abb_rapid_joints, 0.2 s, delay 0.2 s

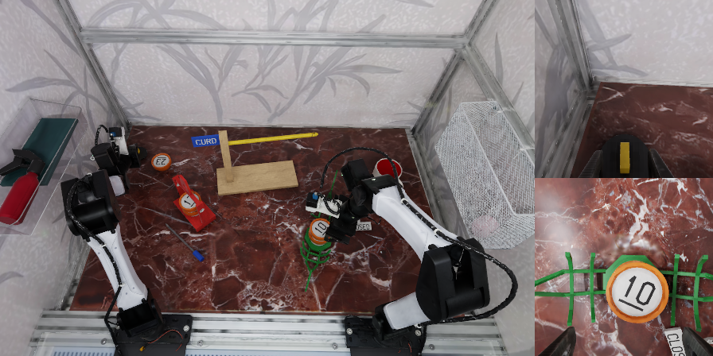R joints 17 86 62 -57 -17 -55, 262 -174 116, 7 33 -94, 96 -29 -4, 86. L joints 23 130 75 35 17 6, 571 494 81, 94 7 -33, 8 -100 0, 35. Camera -146 6 945, 57 0 -82, 2 -100 1
T_ROB_R: MoveAbsJ [16.8,86.3,62.4,-57.2,-17.4,-54.9], vmax, fine, tool0;
T_ROB_R: g_MoveTo 86.0;
T_ROB_L: MoveAbsJ [23.4,130.1,75.1,34.7,17.3,6.2], vmax, fine, tool0;
T_ROB_L: g_MoveTo 35.2;

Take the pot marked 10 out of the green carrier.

T_ROB_R: MoveAbsJ [17.7,86.2,62.6,-56.6,-14.1,-53.5], vmax, fine, tool0;
T_ROB_R: g_MoveTo 86.2;
T_ROB_L: g_MoveTo 36.4;
